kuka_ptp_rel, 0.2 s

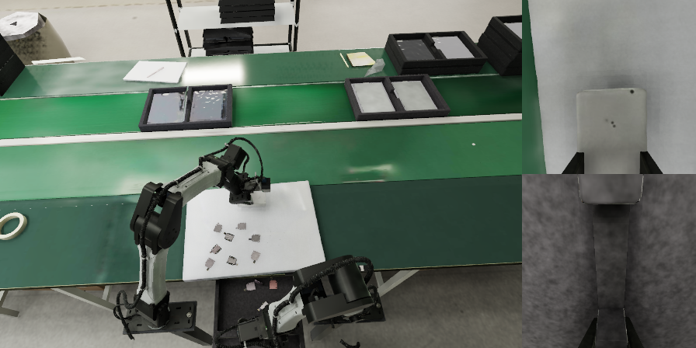R joints 102 104 34 -20 0 12, -46 -64 -71, 0 -1 -100, 100 0 0, 18. L joints -30 120 91 -45 21 61, 367 -1 63, 4 -43 -90, -100 5 -7, 39. Camera -149 -43 958, 57 0 -82, -4 -100 -3

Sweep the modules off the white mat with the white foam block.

R: PTP_REL {A1 0.22, A2 -0.14, A3 -0.49, A4 0.38, A5 0.33, A6 0.28}
R: GRIP(0.0)
L: PTP_REL {A1 -0.98, A2 -3.13, A3 -6.75, A4 3.16, A5 -0.53, A6 -1.51}
L: GRIP(0.0)
